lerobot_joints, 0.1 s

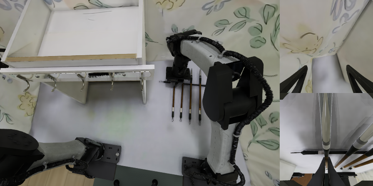R joints 21 133 104 -77 -5 19, 348 -78 21, -29 -2 -96, 2 -100 1, 6. L joints 65 92 96 -61 49 49, 272 510 314, 83 0 -55, 0 -100 0, 94. Camera 89 13 614, 31 12 -94, 15 -99 -7
{"right_j1.pos": 21.2, "right_j2.pos": 133.1, "right_j3.pos": 104.4, "right_j4.pos": -76.9, "right_j5.pos": -5.0, "right_j6.pos": 19.3, "right_grip.pos": 7, "left_j1.pos": 64.6, "left_j2.pos": 91.7, "left_j3.pos": 95.8, "left_j4.pos": -60.9, "left_j5.pos": 49.0, "left_j6.pos": 49.2, "left_grip.pos": 100}

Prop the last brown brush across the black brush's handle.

{"right_j1.pos": 21.3, "right_j2.pos": 133.7, "right_j3.pos": 104.8, "right_j4.pos": -77.3, "right_j5.pos": -6.0, "right_j6.pos": 20.5, "right_grip.pos": 0, "left_j1.pos": 64.6, "left_j2.pos": 91.7, "left_j3.pos": 95.8, "left_j4.pos": -60.9, "left_j5.pos": 49.0, "left_j6.pos": 49.2, "left_grip.pos": 100}
